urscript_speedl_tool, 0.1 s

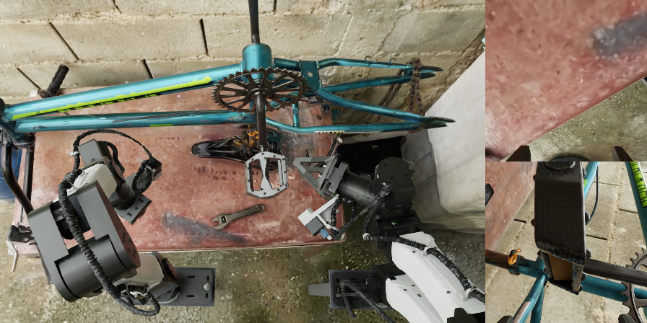R 111 756 236, -85 23 47, -27 -96 -2, 64. L -279 924 193, 0 100 -1, 80 0 -59, 50. Camera 1090, -1 95 31, 100 1 0

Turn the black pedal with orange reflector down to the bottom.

speedl(in_tool([-0.001, -0.005, 0.004, 0.00, 0.00, 0.00]), a=5) # right
rq_move(77) # right
speedl(in_tool([0.000, 0.000, 0.000, 0.00, 0.00, 0.00]), a=5) # left
rq_move(119) # left
